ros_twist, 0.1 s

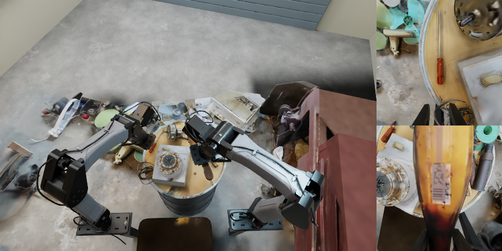R 196 -93 200, 23 14 -96, 30 -95 -6, 31. L 307 137 94, 20 -8 -98, -45 -89 -2, 25. Camera -110 -46 925, 52 0 -86, -2 -100 -2

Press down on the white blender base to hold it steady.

right_twist: {linear: {x: 0.000, y: 0.000, z: 0.000}, angular: {x: 0.00, y: 0.00, z: 0.00}}
right_gripper: {position: 0.000}
left_twist: {linear: {x: -0.039, y: 0.007, z: 0.039}, angular: {x: -0.13, y: 0.14, z: 0.25}}
left_gripper: {position: 0.000}
